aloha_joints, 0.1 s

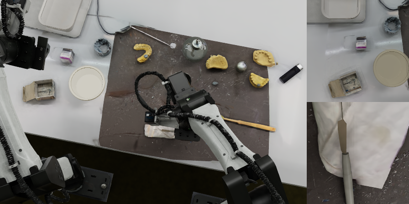R joints 38 93 56 -54 0 -59, 210 -58 45, 0 -1 -100, 99 13 0, 29. L joints 34 81 102 -87 16 31, 261 339 310, 47 -1 -88, -2 -100 0, 94. Camera 4 -10 1101, 23 5 -97, 22 -98 0
[0.588, 1.416, 1.786, -1.520, 0.271, 0.545, 1.00, 0.667, 1.624, 0.985, -0.939, 0.005, -1.035, 0.31]

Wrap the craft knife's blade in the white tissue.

[0.588, 1.416, 1.786, -1.520, 0.271, 0.545, 1.00, 0.744, 1.694, 1.247, -1.134, -0.003, -0.800, 0.33]
